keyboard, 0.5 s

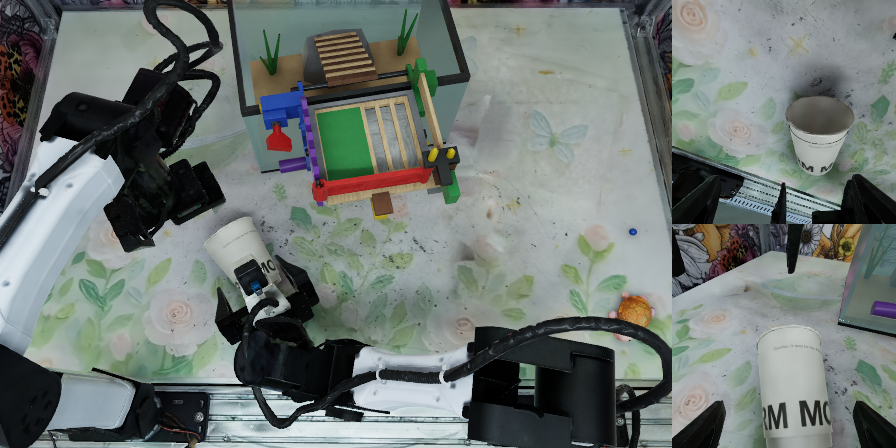R -133 751 190, -48 37 79, 86 3 51, 91. L -224 687 255, 2 100 -3, 87 -1 50, 93. Camera 844, -1 94 34, 100 2 0

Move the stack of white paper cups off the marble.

R> d59 r3 s16 k7 e3 l4 x13 L> d45 f32 s20 q2
